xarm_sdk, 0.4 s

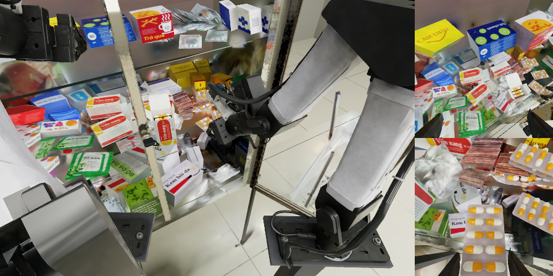R 313 -11 36, 58 50 -64, 65 -76 0, 50. L 187 268 329, 86 -1 -52, -2 -100 -1, 92. Camera -186 2 482, 72 2 -70, 2 -100 0
right.set_servo_cartesian([313.1, -10.6, 35.8, -180.0, -50.0, 40.6])
right.set_gripper_position(462)
left.set_servo_cartesian([187.3, 268.4, 329.1, -178.5, -58.8, -2.2])
left.set_gripper_position(850)

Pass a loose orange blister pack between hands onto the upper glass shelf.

right.set_servo_cartesian([281.2, -18.4, 88.0, -189.5, -52.0, 60.1])
right.set_gripper_position(427)
left.set_servo_cartesian([187.6, 260.3, 334.7, -153.6, -59.7, -33.7])
